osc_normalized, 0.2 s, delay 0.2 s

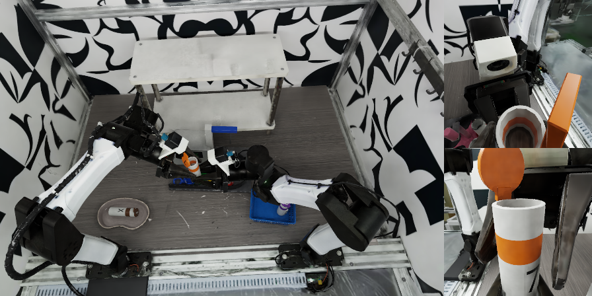R 194 41 252, -4 100 2, 100 4 -3, 30. L 195 40 292, -29 -91 -31, -95 30 2, 47. Camera -144 -34 933, 53 -1 -85, -5 -100 -2

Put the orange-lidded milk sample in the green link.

[-0.003, 0.000, 0.000, 0.000, 0.000, 0.000, 0.62, 0.000, 0.000, 0.000, 0.002, -0.007, 0.002, 0.63]
